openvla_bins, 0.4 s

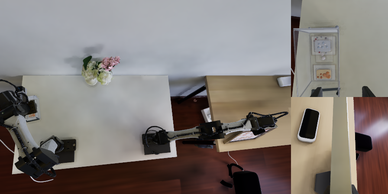R 735 208 1098, 63 34 70, 18 82 -55, 19. L -637 50 929, -26 -11 96, 95 -18 24, 46. Camera 1158, 19 -25 -95

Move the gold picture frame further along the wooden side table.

128 128 128 128 128 128 0 128 128 128 128 128 128 123
